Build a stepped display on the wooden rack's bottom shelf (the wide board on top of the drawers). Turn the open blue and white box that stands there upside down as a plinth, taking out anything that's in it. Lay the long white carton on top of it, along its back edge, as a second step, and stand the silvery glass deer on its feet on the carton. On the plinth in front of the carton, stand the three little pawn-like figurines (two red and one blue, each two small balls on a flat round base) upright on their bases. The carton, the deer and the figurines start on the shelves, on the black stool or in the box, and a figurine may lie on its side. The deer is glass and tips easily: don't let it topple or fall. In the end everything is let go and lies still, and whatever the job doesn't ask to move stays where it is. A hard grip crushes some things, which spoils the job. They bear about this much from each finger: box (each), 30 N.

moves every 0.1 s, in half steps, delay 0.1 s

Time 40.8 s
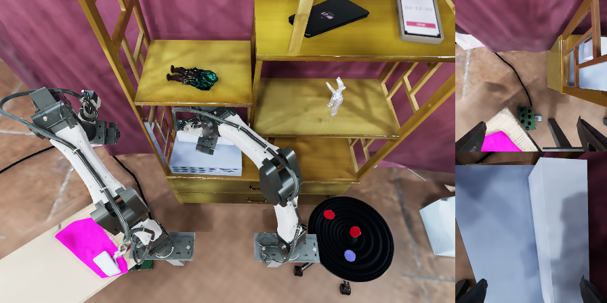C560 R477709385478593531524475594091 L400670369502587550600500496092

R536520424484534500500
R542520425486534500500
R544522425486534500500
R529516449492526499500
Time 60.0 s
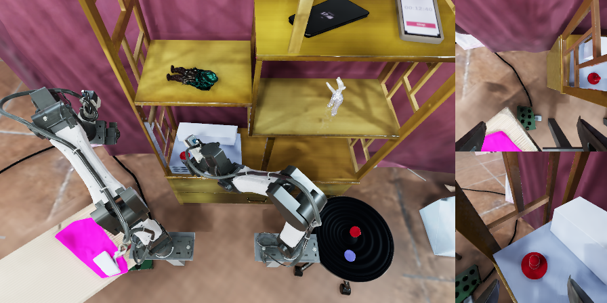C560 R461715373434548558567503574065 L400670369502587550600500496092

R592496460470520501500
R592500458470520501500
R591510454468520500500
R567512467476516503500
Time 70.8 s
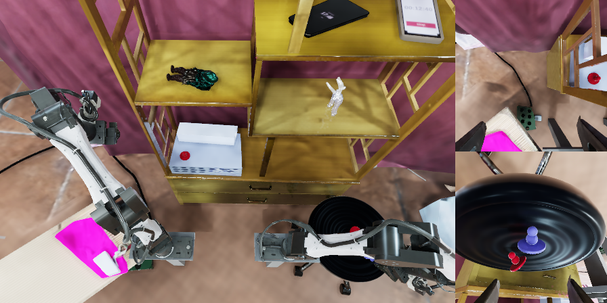C560 R628743287471590532424498435065 L400670369502587550600500496092

R506500501
hold
hold
hold
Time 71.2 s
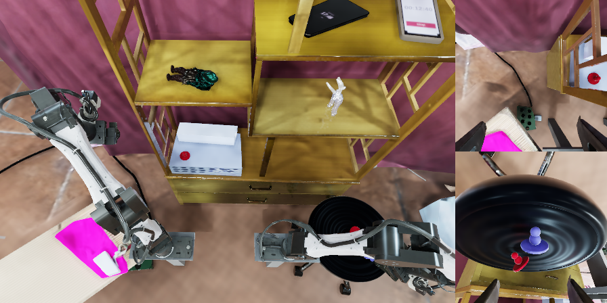C560 R628743287472590533423499436065 L400670369502587550600500496092

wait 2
R493526507500502500500
R486554516500504500500
R468566524501504506500
R455562529501504512500
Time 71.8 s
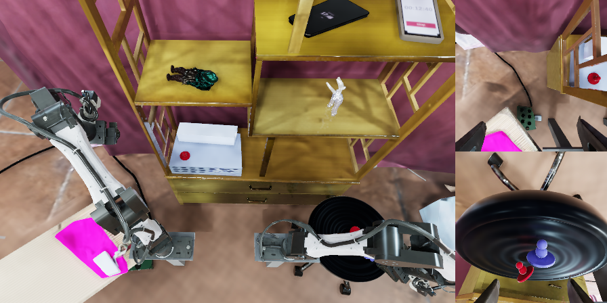C560 R630748287477592532422502437065 L400670369502587550600500496092

R461548526501502512500
R465536526503500512500
R470526523503498510500
R474522521503498508500
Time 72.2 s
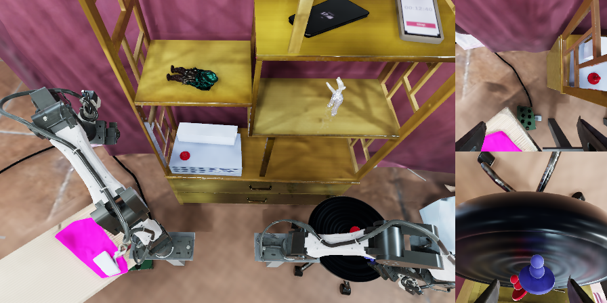C560 R627754288476591533421501439065 L400670369502587550600500496092

R476516519501498508495
R476512517501498508495
R476510517501496508494
R476510517503496508494
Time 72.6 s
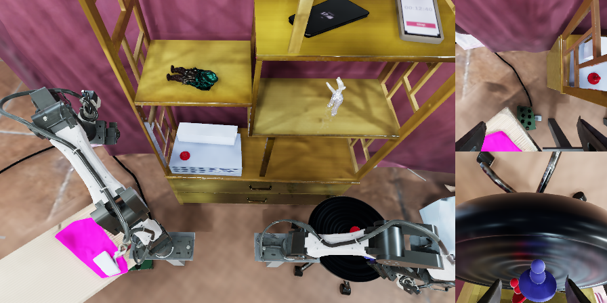C560 R627756289476591533420501440060 L400670369502587550600500496092

R475508515503496508494
R475508515501496508494
R483506512501496506494
R491504507500498504494
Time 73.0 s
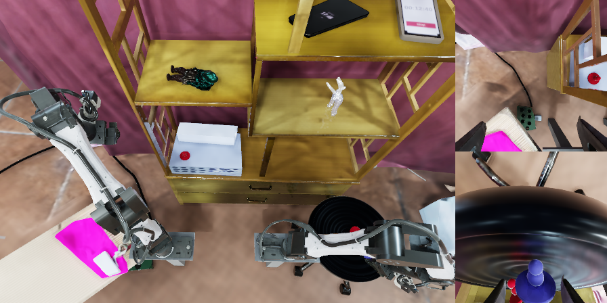C560 R626756290474591533421500439051 L400670369502587550600500496092

R494502503500500502494
R494502501500500502494
R496500500500500502494
R500500500500500500494
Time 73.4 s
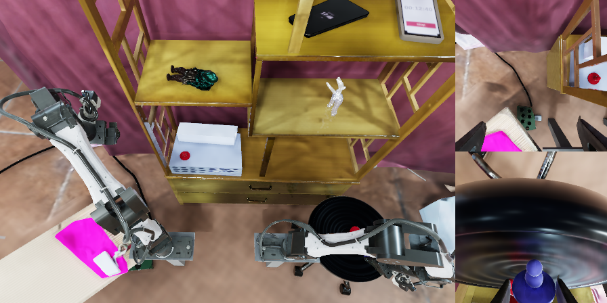C560 R625757291473590533421499439042 L400670369502587550600500496092

R500500500500500500494
R500500500500500500495
R500500500500500500495
R500494498500500500507
R502486498
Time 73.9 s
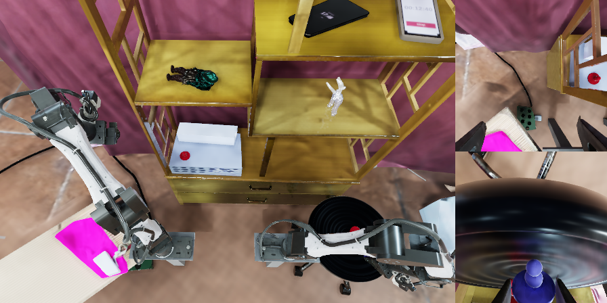C560 R625757291473590533421499439041 L400670369502587550600500496092

R504466496
R507446491
R519450490499500494500
R529460489496500486500
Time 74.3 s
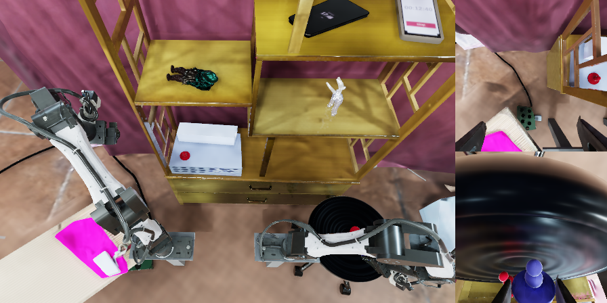C560 R622755291468588534421495439041 L400670369502587550600500496092

R527468489496500486500
R525470489496500486500
R525470489496500486500
R525470489496500486500
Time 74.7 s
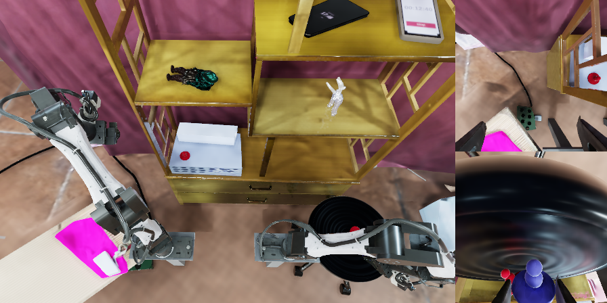C560 R622754291468588534421495439041 L400670369502587550600500496092

R521474490497500488500
R513482493499500492500
R504494496
hold
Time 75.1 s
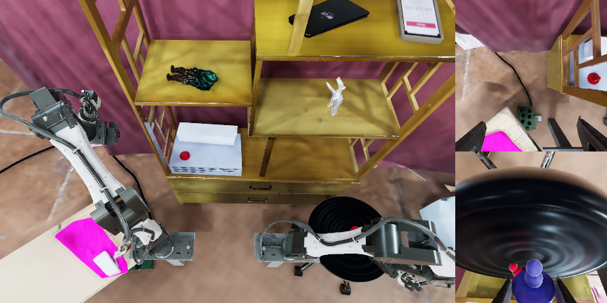C560 R625750291473590533421499439041 L400670369502587550600500496092

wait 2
R498462520502492496500
R497424545501482490500
R494404575504472477500
R493406599505462469500
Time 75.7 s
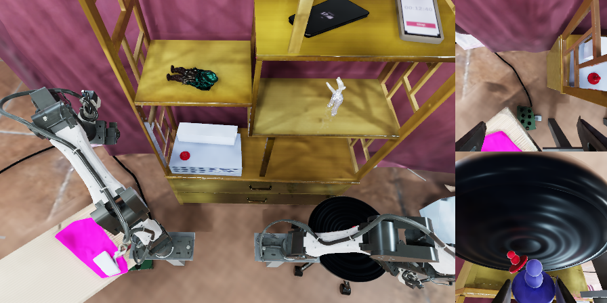C560 R624743293473591532424501435041 L400670369502587550600500496092

R468420612509458473500
R442436613512458483500
R434454598511462489500
R437464583511466491500
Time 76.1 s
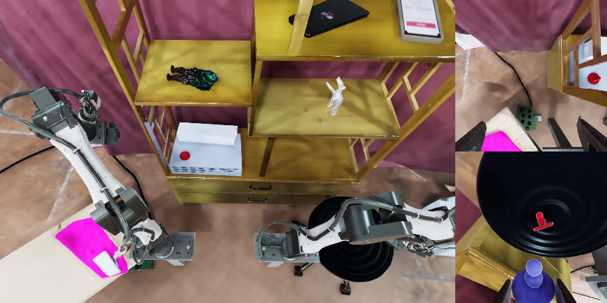C560 R621727310484594529442515420041 L400670369502587550600500496092

R439472571511470493500
R435476567511468493500
R431478566511468493500
R432480562511470493500
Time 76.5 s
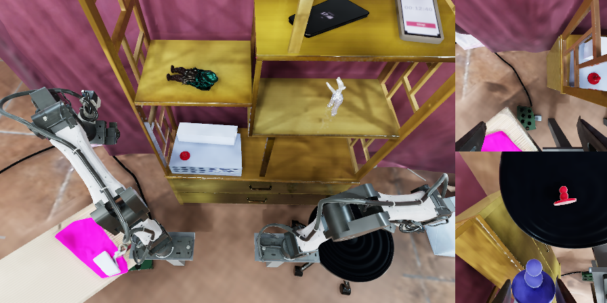C560 R613719321488594531459524412041 L400670369502587550600500496092

R430482556511468493500
R424484555511468493500
R429488548510470495500
R425490547511468495500
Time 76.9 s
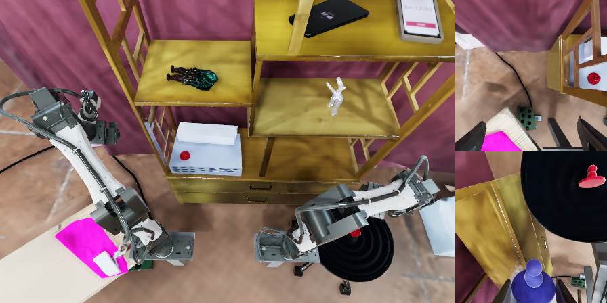C560 R604713329492594534477531408041 L400670369502587550600500496092

R420492543511466495500
R426496538510470497500
R423498535512468497500
R417500533512466497500
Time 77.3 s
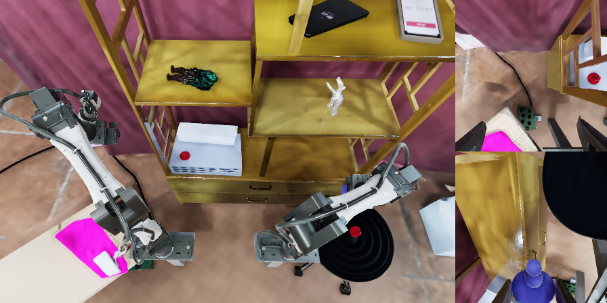C560 R593708335493592538495538407041 L400670369502587550600500496092

R426504526510470499500
R424502524512468497500
R416506523511464495500
R430510520508470497500
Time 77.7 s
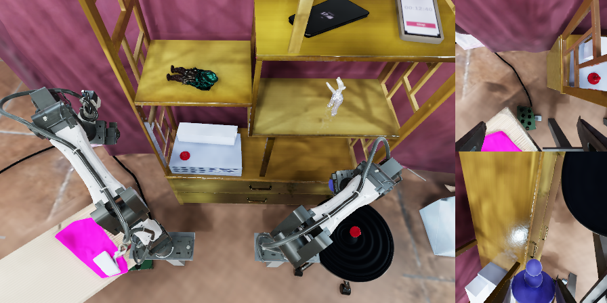C560 R582706339492590542513543410041 L400670369502587550600500496092

R431508516512468497500
R423512514512462497500
R439514513510470499500
R437512511512468497500
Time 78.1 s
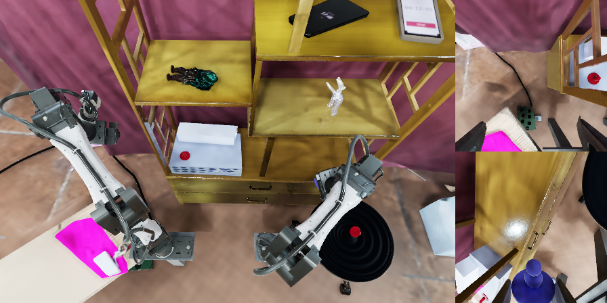C560 R570704340490588546531547417041 L400670369502587550600500496092

R431518510511464495500
R440518507508470499500
R446516504508472499500
R450520503508472499500
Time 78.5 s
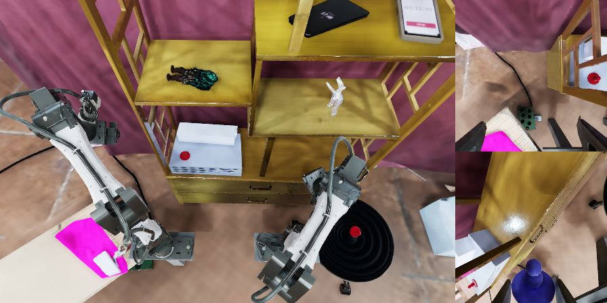C560 R561704341488585551546551427042 L400670369502587550600500496092

R446522502508470499500
R460518502504478502500
R466520504504480502500
R468522503502482502500
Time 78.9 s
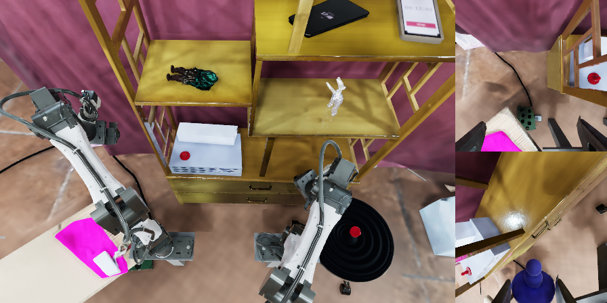C560 R555704340485582555557552436042 L400670369502587550600500496092

R468522502502480502500
R472520503502482502500
R474520503500484502500
R472520503500484504500
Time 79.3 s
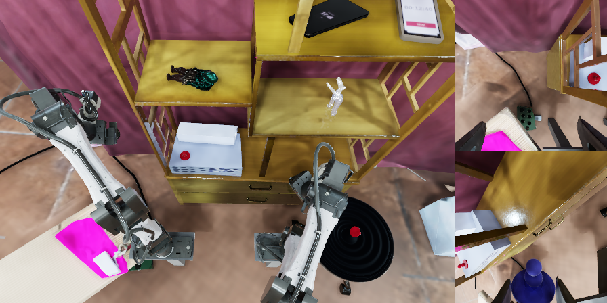C560 R551704340483581556562553443042 L400670369502587550600500496092

R472520501500484504500
R478520502500488504500
R484518504498490504500
R488518503496494504500
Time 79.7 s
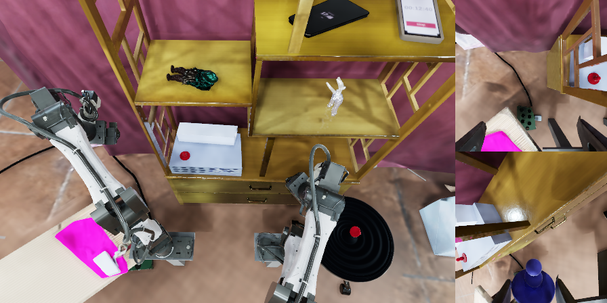C560 R549705340481580557566553447042 L400670369502587550600500496092

R488518503496494504500
R490518505496494504500
R490518505496496504500
R492516503494496505500
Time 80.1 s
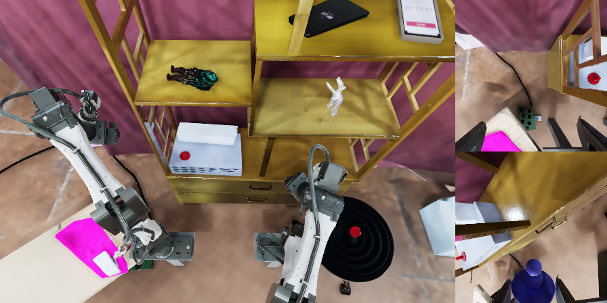C560 R548705340480580557567554448042 L400670369502587550600500496092

R494510501496498504500
R498506502
hold
hold
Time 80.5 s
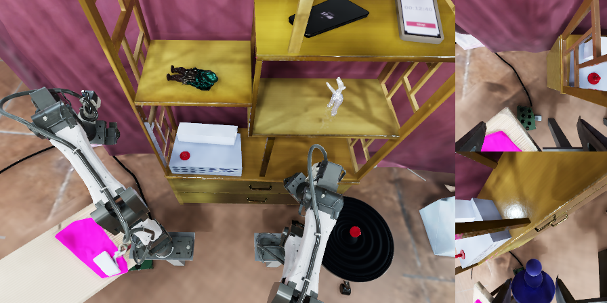C560 R548707340478580555567554448042 L400670369502587550600500496092

hold
R477504496506486497500
R457508493513472493500
R442510488519462490500
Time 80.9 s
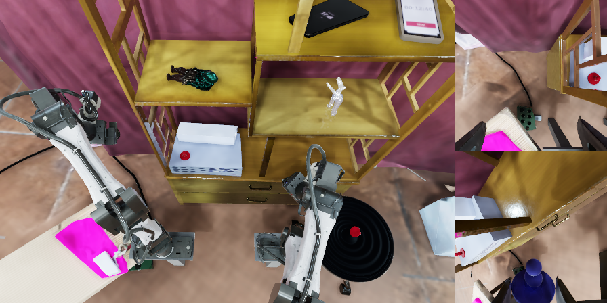C560 R545708340475580555569554452042 L400670369502587550600500496092

R442510488521460488500
R447514492521460488500
R451516495521462486500
R454516501520462484500
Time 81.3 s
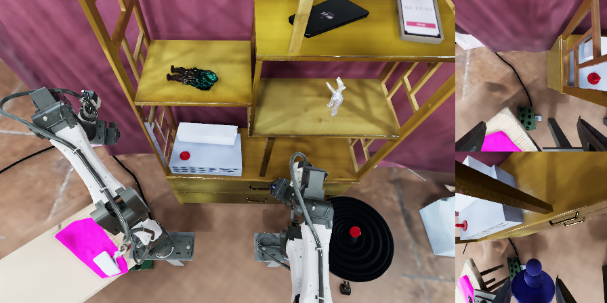C560 R534710339464574557580556478042 L400670369502587550600500496092

R454516503522464481500
R453514511524466481500
R452514517526468481500
R449510526526470483500
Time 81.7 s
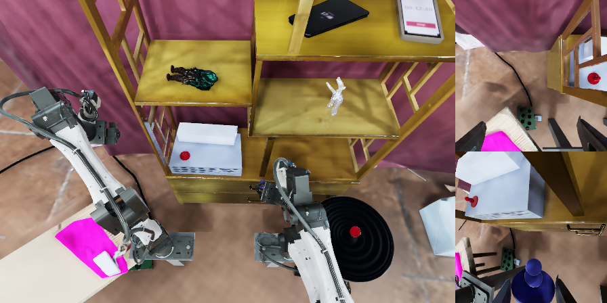C560 R523712340453568556585552508042 L400670369502587550600500496092

R445512532524472481500
R466512524516484484500
R467510528516486484500
R458500537523486485500
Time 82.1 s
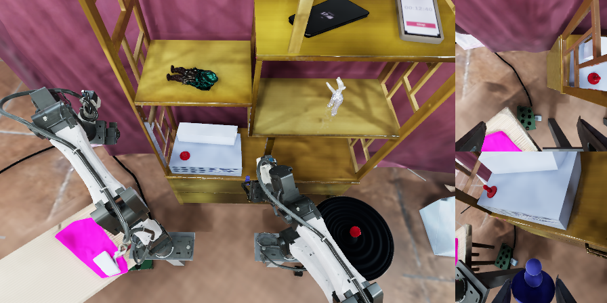C560 R512712344445563555583547529042 L400670369502587550600500496092

R456500537521484486500
R456504539520486484500
R453498545527484485500
R451496546527484485500
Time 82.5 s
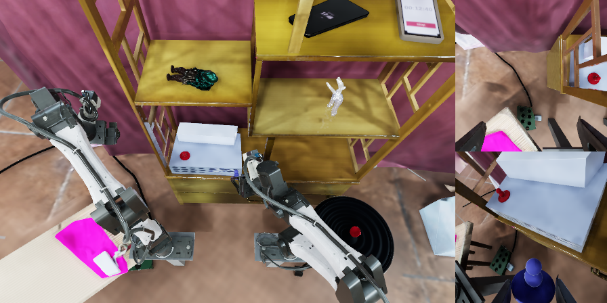C560 R502712350441558556581540544042 L400670369502587550600500496092

R449496550529484485500
R446490558531484487500
R442482563533484488500
R441482569535484488500
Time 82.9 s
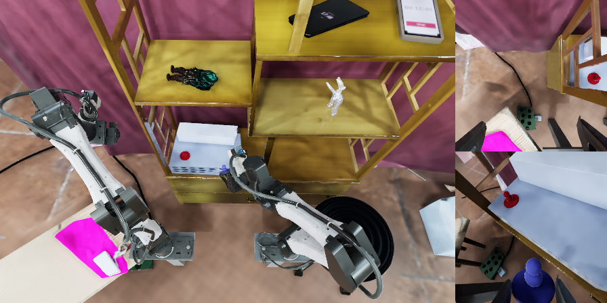C560 R492716357438556555577530556042 L400670369502587550600500496092

R440482573537484488500
R442488573535484488500
R462486553527490491500
R465490550525492491500
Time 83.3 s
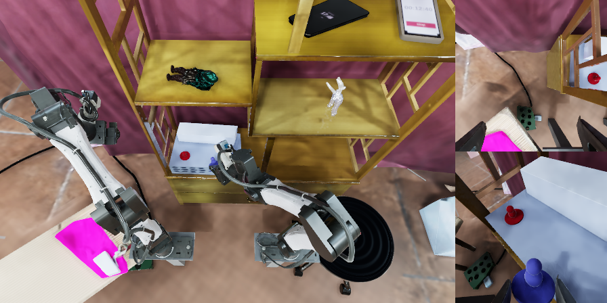C560 R483718367435551556572518567042 L400670369502587550600500496092

R461490551525492493500
R460496555525492493500
R470494541521494494500
R476492535518496496500
